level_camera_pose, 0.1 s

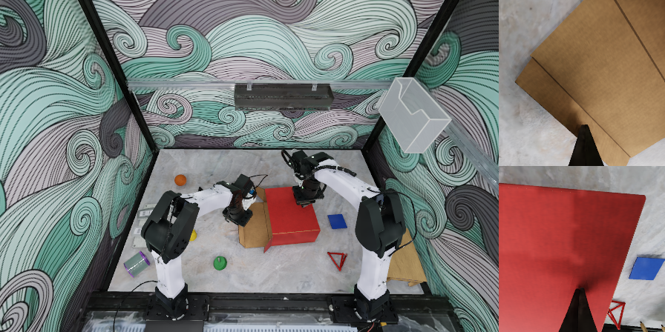R 213 766 457, 0 100 1, 99 0 16, 0. L -35 844 427, 10 99 13, 82 -1 -57, 0. Camera 884, 0 76 65, 100 0 0
R553691364500600501599500516000 L491711357510599513582499443000

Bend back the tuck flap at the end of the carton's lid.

R553692363500600501599500516000 L489715356510598514582500443000
